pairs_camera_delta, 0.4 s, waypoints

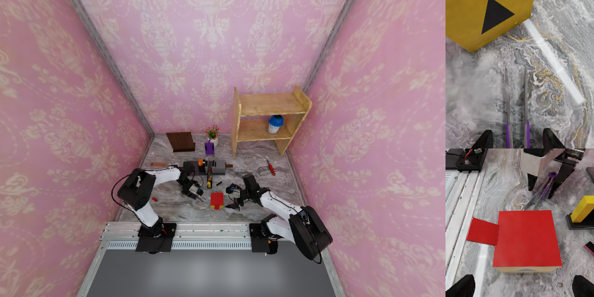R 27 294 800, -83 35 43, 1 -78 63, 90. L -170 301 881, 42 74 52, -52 67 -53, 47. Camera 898, 0 -62 -79

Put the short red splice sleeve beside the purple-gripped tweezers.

R: position x=-10 y=-2 z=+12 rotation rx=-0.1 ry=+0.2 rz=+0.3 grip=+1 | L: position x=-2 y=-16 z=-21 rotation rx=+0.0 ry=+0.0 rz=-0.1 grip=+1
